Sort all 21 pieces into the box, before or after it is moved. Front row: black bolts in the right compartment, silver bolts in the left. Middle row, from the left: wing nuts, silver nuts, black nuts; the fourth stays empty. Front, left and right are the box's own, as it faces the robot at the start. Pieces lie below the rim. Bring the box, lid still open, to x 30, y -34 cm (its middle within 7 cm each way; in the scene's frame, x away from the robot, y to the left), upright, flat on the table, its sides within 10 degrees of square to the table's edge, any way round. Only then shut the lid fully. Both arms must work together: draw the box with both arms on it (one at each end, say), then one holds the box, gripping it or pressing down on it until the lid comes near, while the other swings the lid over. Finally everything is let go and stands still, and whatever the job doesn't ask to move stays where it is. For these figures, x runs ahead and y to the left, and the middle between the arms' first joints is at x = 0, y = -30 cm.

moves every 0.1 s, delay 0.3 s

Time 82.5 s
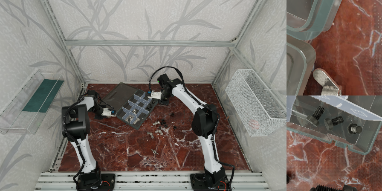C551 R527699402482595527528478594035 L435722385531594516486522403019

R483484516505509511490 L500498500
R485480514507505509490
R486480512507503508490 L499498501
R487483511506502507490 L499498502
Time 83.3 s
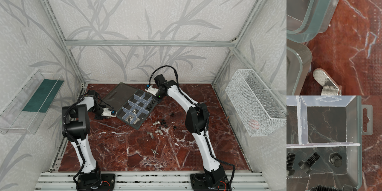C551 R521705412476591533557485581035 L435722384531594515487520403019

R497496501 L499499503
R499496501 L500499503
R501497501 L500499502
R502497501 L500499502
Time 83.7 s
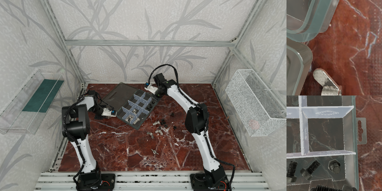C551 R518703413473589537558485580035 L435722384531594515487520403019

R502498500
R501498500
R501498500
R502498500
R501498500
R501498500
R501498500
R501498500
R501498500
hold
R497508503
R494517506
R491527508500499500490
R490537510
R490542509
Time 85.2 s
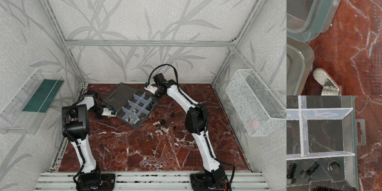C551 R518703414473589537558484580035 L435721384531594515487520403019

R492541507
R493532506
R493522507500499500490
R494518505 L500488501
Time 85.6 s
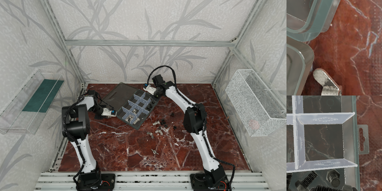C551 R516708416473588538558483580035 L435721384531594515487520403019

R496519502 L500476502502500500490
R498521499498499499514 L500455500
R499522497497499499506 L501439494
R503510491495501499500 L508423493500498500490
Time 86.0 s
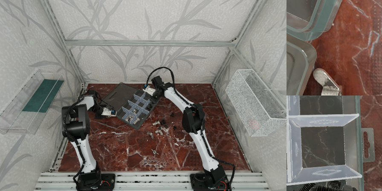C551 R515710418472588539558483580035 L435720385531594516487521403019

R507497484494502498500 L515414493499497500490
R520478463486512498500 L537437487490491501490
R531458443479522499500 L559465478479487500490
R540457423471538498490 L578486471472483500490
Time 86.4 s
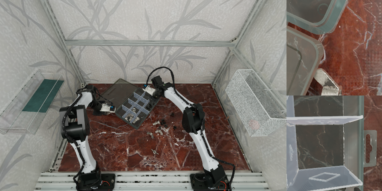C551 R515710418472588539558483579041 L435708386530594515487519403019

R546468410465550496490 L585495469468480500490
R546507406462555492494 L580504472468480502490
R546541407461555488500 L571506475470480503490
R536558430468543488500 L546509481477483503490
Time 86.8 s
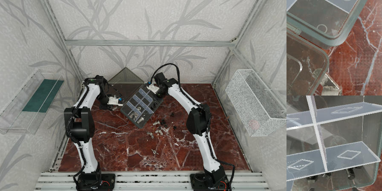C551 R522696405479592532574494567034 L452695383526597503495505400019

R524554454477531489500 L528510486483487502490
R513532478488518493500 L513505489489491501490
R508519488493510495500 L504503493493494501490
R506517489494505496500 L499505492494497502490
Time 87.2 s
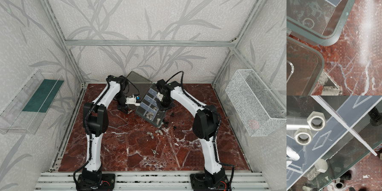C551 R532702382495600507596503527031 L474698379522596483508481402019

R507517488494503496500 L497507493494498502490
R507517488494502496500 L497507493495499502490
R507516487493501496500 L497507493495499502490
R506512490495500496500 L498506494495500501490
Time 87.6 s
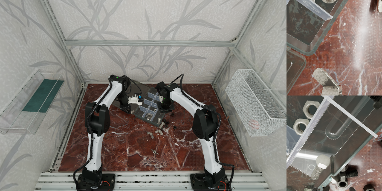C551 R533704380496600505599503516031 L476698378524595481513478403019

R504508493496500497500 L498505495496500501490
R503508494497500497500 L499504497
R502506495497500498500
R502506497497500498500
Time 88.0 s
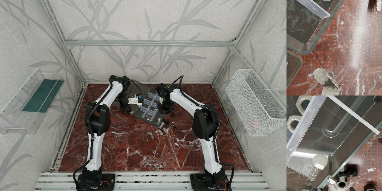C551 R534707379498600502599502514031 L476699377524595478514475404019

R502505498
R501503499
hold
R499497502
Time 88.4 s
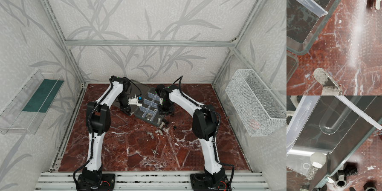C551 R534708378500600500599500514031 L476700376523594477514473405019

R499497502
R499497502
R499497502
R499497502
R499497502
R499497502
R499497502
R500498502
hold
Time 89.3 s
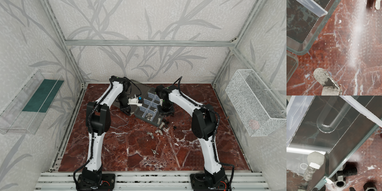C551 R535709377501600499599500514031 L476700376523594477514473405019

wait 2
R505494495502500501500
R510489490503500502500
R514489490504499502500 L505493501503499499490
R515486494505498503500 L509487502505498498490
R531482504509495504511 L531484508506495496490
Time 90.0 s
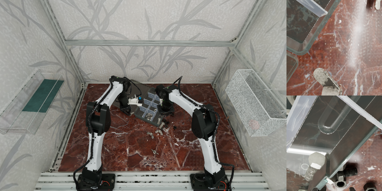C551 R535709377500600499599500514031 L476700376523594477514473405019

R549482509512492503511 L551482513508493494490
R568479512514491503506 L573483515508491492490
R575475515516489503500 L583493513504490492490
R555479513515489502500 L569508508498490496490
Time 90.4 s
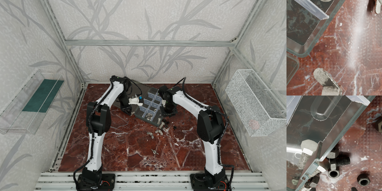C551 R540706374499600502599501517038 L479698377524595479517475405019

R534486510511490501500 L552516504494490499490
R511499505505491501500 L527519501493492501490
R501509502501493500500 L511518502494494502490
R500510500500496501500 L501512502496496502490
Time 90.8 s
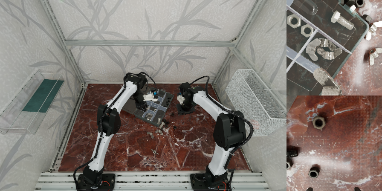C551 R564699376497599513598500519041 L504694380532594487519480404019

R500509499500497501500 L501507503
R501509499 L500505502
R501508499 L500504502
R500508499 L500505502
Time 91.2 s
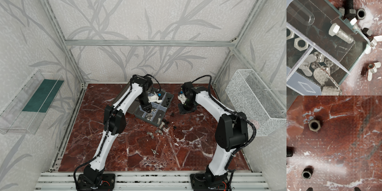C551 R565699377497599515597499524041 L509698380531594483524475406019

R500507499 L500505502
R500506499 L500504502
R499502500 L500504502
L500504502
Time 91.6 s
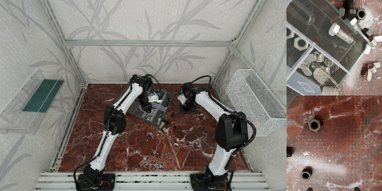C551 R565700377497599515597499526041 L509698380531594483524475406019

L500503502
L500501502
hold
L500498502
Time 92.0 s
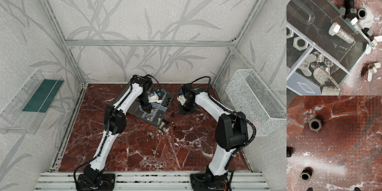C551 R565701377496599515596499527041 L509699380531594483525474407019

L500497502
L500498501
L500498501
hold
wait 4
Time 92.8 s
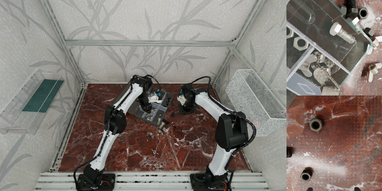C551 R565701377496599515596500527041 L509699380531594482525474407019

L502502500502500499490
L504505500504499498490
L504513497504498498490
L506511498505498497490
L509504501507499496490
L509501503507500496490
L508499502506500497490
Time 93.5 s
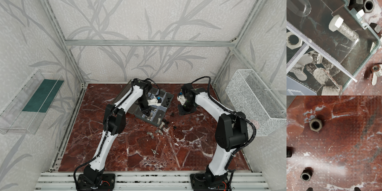C551 R565701377496599515596500527041 L508707378529593479527471408019

L507496499505501497490
L506498498503501498490
L505500496502501499490
L504497496502501499514
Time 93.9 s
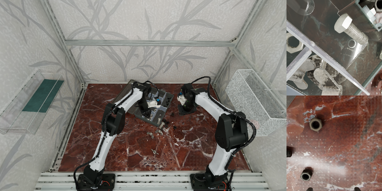C551 R565701377496599515596500527041 L508712379531594482528473408019

L504496495501501500506
L504494495501501500506
L500495497
L499485499
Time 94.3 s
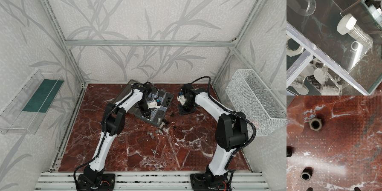C551 R565701377496599515596500527041 L509713378531593482528473408024

L498475500502501500500
L498452498507504499500
L497435494511507498500
L500447468515517502500
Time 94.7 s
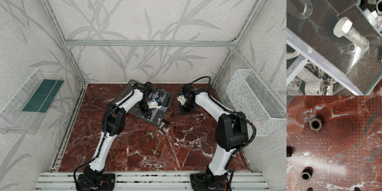C551 R565701377496599515596500527041 L510713378532593482528473408025

L504462447518527505500
L508483422519537510514
L513496415520543512514
R494499509501498500500 L513503420519544512508
